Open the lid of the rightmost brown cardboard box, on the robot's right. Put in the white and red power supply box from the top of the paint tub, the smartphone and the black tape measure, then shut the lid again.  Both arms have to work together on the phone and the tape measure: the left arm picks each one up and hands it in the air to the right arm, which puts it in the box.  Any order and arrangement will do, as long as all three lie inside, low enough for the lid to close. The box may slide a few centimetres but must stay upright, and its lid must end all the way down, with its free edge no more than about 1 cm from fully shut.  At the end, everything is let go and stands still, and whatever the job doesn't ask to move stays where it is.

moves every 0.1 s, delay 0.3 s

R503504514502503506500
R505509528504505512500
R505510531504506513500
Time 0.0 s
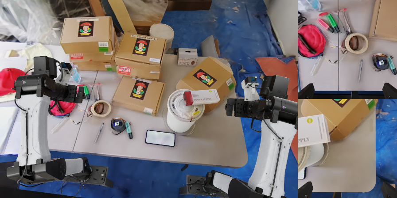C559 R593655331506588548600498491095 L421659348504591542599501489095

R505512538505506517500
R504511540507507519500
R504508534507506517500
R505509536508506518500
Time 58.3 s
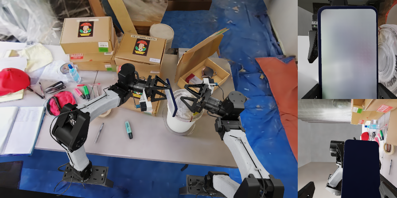C559 R537650347411500546499600499089 L525656350597502475497600498075

L499495499
L499496499
L499497499
L499497499
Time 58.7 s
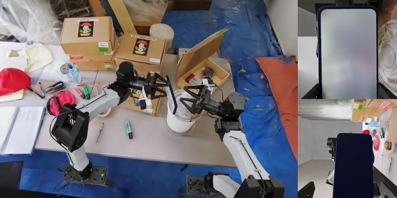C559 R536650345410499544499600500089 L524653351597500475500600500075

L499497499
L499497499
L499498499
L499498499
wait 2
L500502501
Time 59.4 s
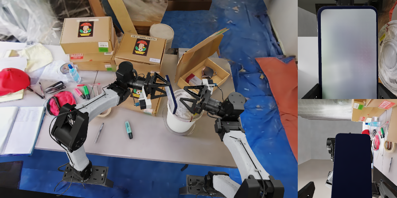C559 R536650345410499544499600500089 L524652351597500475501600501075

L500503501
R490504500499501499505 L500503501
R481506499498501499505 L501502500
R480507499 L501503500
R484506501498503499500 L501503500
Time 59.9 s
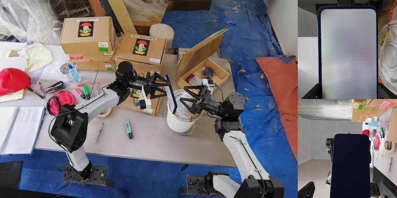C559 R536650345410499543499600500090 L524652351597499475501600501075

R489504503499504499500 L500502500
R490502503500504499500 L500502500
R492502503500504499500 L500502500
R493501503500503499500 L500502500
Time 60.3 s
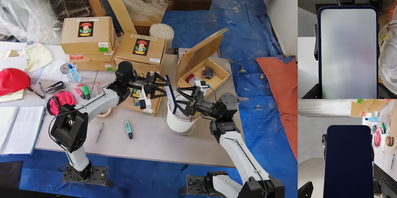C559 R529651343409500541499600498094 L524652351597499475501600501075

R494502502500503499500 L500502500
R496502502 L500502500
R495501502501503499500 L500502500
R495501502 L500502500
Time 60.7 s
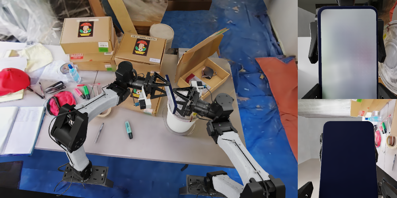C559 R525652343409501541499600498094 L524652351597499475501600501075

R496501502 L500502500
R500501502 L500502500
R502501503 L500502500
R502501502
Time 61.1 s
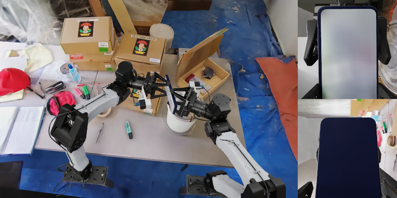C559 R523652343409501542500600497094 L524652351597499475501600501075

R502501502
R501501502
R501501501
hold
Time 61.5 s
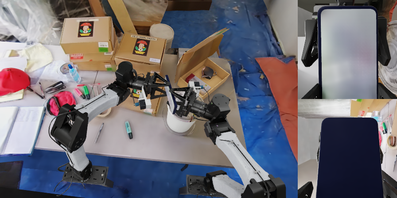C559 R522652343410501543500600498094 L524652350597500475501600501075

hold
hold
hold
R500501500500500500468
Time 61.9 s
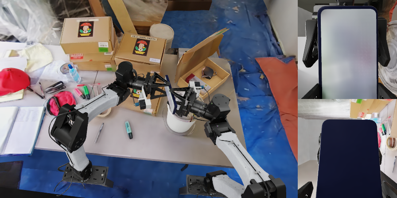C559 R523652343410501544500600498094 L524652350597500475501600501075

R500500500500500500468
R499500501500500500482
R499498501500499500487
R499498501500499500487
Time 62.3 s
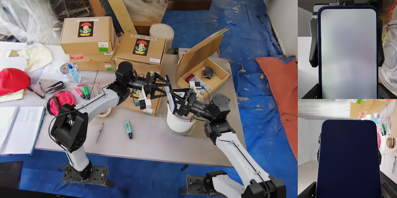C559 R523652343410501544501600498078 L524652350597500475501600501075

R499498501500499500487
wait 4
R500498501
hold
hold
hold
L501501500500500500520
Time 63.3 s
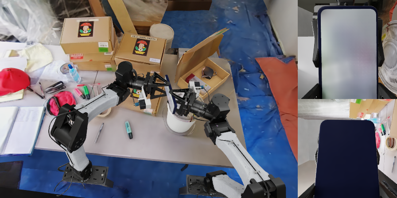C559 R523652343410502544501600498076 L524652351597500476501600501075

R501499501 L501501500500500500520
L501501500500500500515
R501494500504500501490 L500501499
R514493504505501500490 L489501502
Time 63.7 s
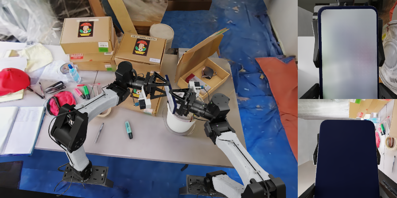C559 R523653344410503544501600496076 L524652351597500476501600501086

R528494509506502498490 L478501505
R539495514507503496490 L467501508
R539497518509503492490 L464497507
R534501519510502488490 L467494503
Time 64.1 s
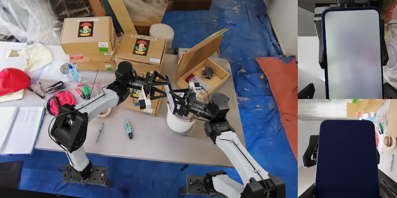C559 R525654345411504544502600495076 L523653351597500476500600501094

R527504517509501487490 L474494498501504500500
R528507516509502486490 L479496497501504500500
R531510516509502485490 L481498497500503501500
R530510514508502485490 L483499497
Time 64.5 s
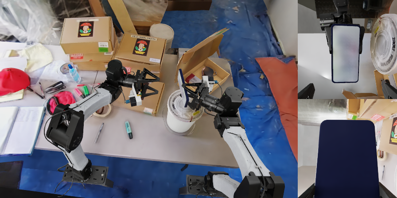C559 R538652353415506552509600503076 L512653356598500479501600501094

R532509514508502484490 L486499497
R532509513508501483490 L488500497
R529508511507501485490 L491501497
R530510511507500484490 L493501497
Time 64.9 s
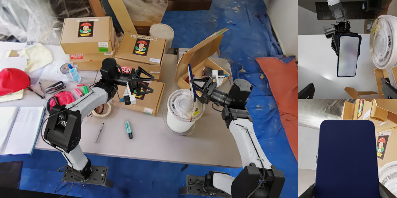C559 R549653360419514557524597510076 L507652356597500477501600503094

R532512512507499483490 L495500497
R527510510506499485490 L496500497
R529512512506499483490 L496500497
R529514512506499481490 L497500498
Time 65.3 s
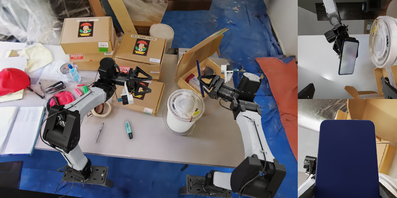C559 R559654365425522562540590517076 L505652356597500477501600503094

R523512510505498485490 L498500499
R524515512504498483490
R523518514503497481490
R523520520504496477490
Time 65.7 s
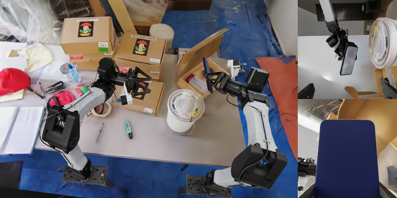C559 R569656371430530565555580523076 L505652356597500476500600502094

R524524522503495476490
R520529521502494475490
R517530520501493475490
R515532518500492475490
